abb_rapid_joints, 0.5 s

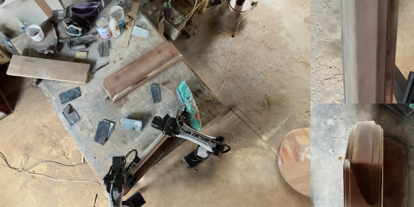R joints 31 85 87 -92 21 111, 235 -209 222, 18 -31 -93, -97 -20 -12, 92. L joints -33 72 77 -88 8 45, 162 148 216, 2 -18 -98, -98 -21 2, 93. Camera 98 10 1415, 24 -17 -96, -57 -82 0
T_ROB_R: MoveAbsJ [31.0,85.0,86.7,-92.2,21.0,111.0], vmax, fine, tool0;
T_ROB_R: g_MoveTo 92.3;
T_ROB_L: MoveAbsJ [-32.7,72.4,77.5,-88.3,8.3,45.0], vmax, fine, tool0;
T_ROB_L: g_MoveTo 93.2;

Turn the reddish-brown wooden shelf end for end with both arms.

T_ROB_R: MoveAbsJ [30.7,90.8,75.3,-82.8,21.1,109.3], vmax, fine, tool0;
T_ROB_R: g_MoveTo 65.3;
T_ROB_L: MoveAbsJ [-33.4,68.6,59.9,-73.8,8.2,43.3], vmax, fine, tool0;
T_ROB_L: g_MoveTo 65.2;
